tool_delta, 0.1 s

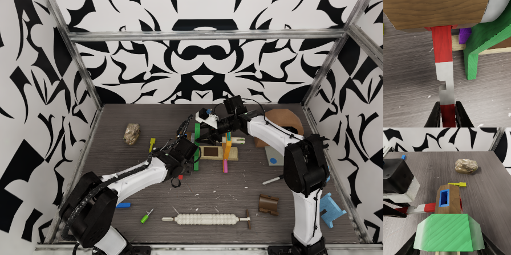R 27 708 544, -87 49 5, 4 -2 100, 64. L -43 782 441, 7 85 52, 99 1 -15, 17. Camera 882, 0 78 63, 100 0 0

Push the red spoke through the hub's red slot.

R498501500499499502486 L506500492502507492499
